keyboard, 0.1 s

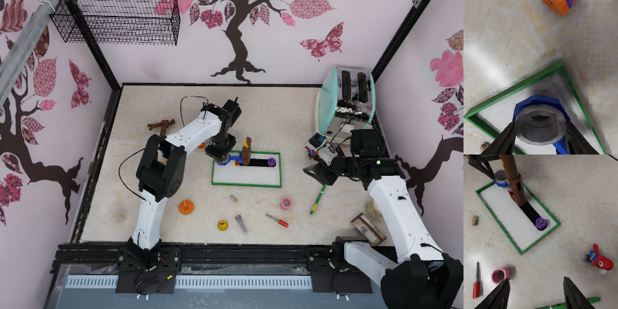R 255 740 378, -51 75 43, 65 0 76, 56. L -32 864 477, 4 100 0, 54 -2 84, 51. Camera 918, 0 87 49, 100 0 0

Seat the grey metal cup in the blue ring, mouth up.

L> x42
